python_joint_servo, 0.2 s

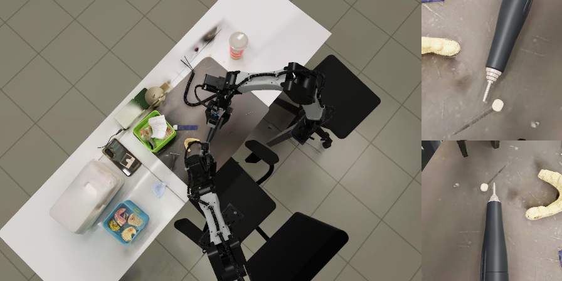R joints 27 121 84 -43 -48 -76, 315 -5 76, -24 72 -66, 95 31 0, 55. L joints -28 78 33 -14 14 21, 250 132 56, 33 -45 -83, -80 -60 0, 30. Camera 185 169 1133, 9 -10 -99, -75 -66 0
right.servo_j([0.476, 2.110, 1.461, -0.742, -0.837, -1.327])
right.gripper.move(0.055)
left.servo_j([-0.487, 1.363, 0.578, -0.241, 0.248, 0.374])
left.gripper.move(0.030)

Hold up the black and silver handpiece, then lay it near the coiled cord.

right.servo_j([0.477, 2.115, 1.459, -0.735, -0.840, -1.327])
left.servo_j([-0.484, 1.360, 0.579, -0.246, 0.252, 0.377])
